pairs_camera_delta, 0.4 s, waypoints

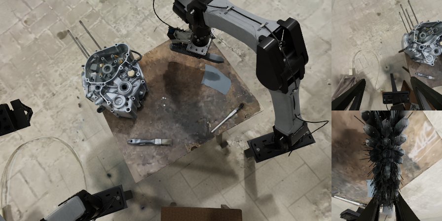R 122 -208 838, 10 26 96, 36 -91 21, 28. L -399 17 603, -4 -16 99, 95 -31 -1, 92. Camera 843, -10 -26 -96

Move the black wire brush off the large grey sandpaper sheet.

R: position x=-34 y=-24 z=+35 rotation rx=-3.3 ry=-5.1 rz=-21.3 grip=-28 | L: position x=+0 y=+0 z=+0
